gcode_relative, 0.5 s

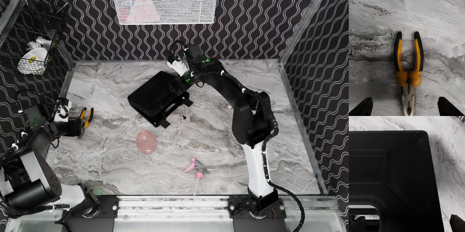R 496 -25 126, 39 44 -81, 74 -68 -2, 93. L 319 420 79, 63 -4 -78, -6 -100 1, 75. Camera -102 -22 852, 51 2 -86, 0 -100 -2

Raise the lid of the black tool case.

T1 G91 G1 X-13.7 Y-15.6 Z17.9 A1.4 B-1.9 C0.3 S93.4
T2 G91 G1 X0.0 Y0.0 Z0.0 A0.0 B0.0 C0.0 S75.3
